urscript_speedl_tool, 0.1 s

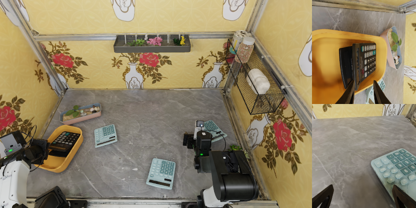R 186 797 490, 1 48 88, 100 4 -3, 93. L -526 719 384, -13 75 65, 16 -63 76, 30. Camera 859, -2 75 67, 100 3 0

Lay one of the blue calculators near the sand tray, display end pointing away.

speedl(in_tool([0.000, 0.000, 0.000, 0.00, 0.00, 0.00]), a=5) # right
rq_move(0) # right
speedl(in_tool([-0.003, -0.003, 0.008, 0.00, 0.00, 0.00]), a=5) # left
rq_move(171) # left
